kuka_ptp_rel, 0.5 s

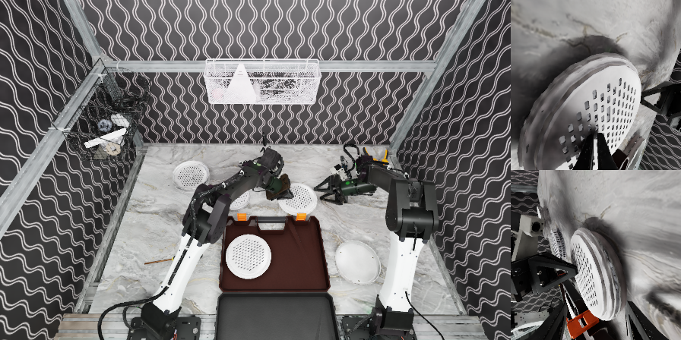R joints -5 129 90 -42 -57 10, 447 -200 50, 15 83 -53, -9 -53 -85, 59. L joints -32 144 120 -37 35 -46, 445 -87 39, 4 -69 -72, 6 -72 69, 7. Camera -123 48 879, 64 0 -77, 0 -100 0

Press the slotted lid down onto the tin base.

R: PTP_REL {A1 1.71, A2 -0.44, A3 -1.45, A4 3.47, A5 0.13, A6 2.87}
R: GRIP(59.8)
L: PTP_REL {A1 -0.99, A2 2.68, A3 4.00, A4 -0.56, A5 -0.67, A6 -1.28}
L: GRIP(6.4)
